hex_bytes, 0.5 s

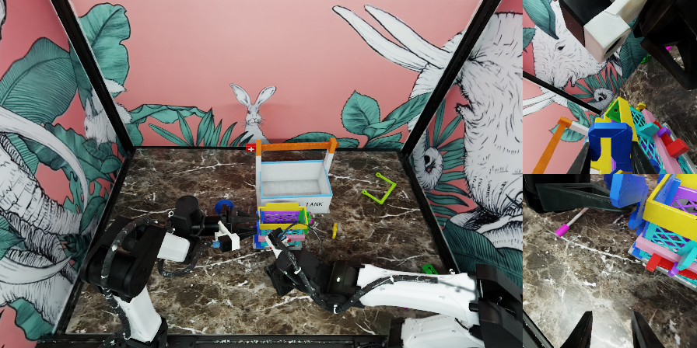R 42 752 314, -50 70 51, 80 15 58, 36. L -8 704 413, 100 0 4, 2 84 -55, 34. Camera 887, 1 76 64, 100 -1 0

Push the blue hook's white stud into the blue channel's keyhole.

8008008008008008009DC75D6F68048077F34A0C75
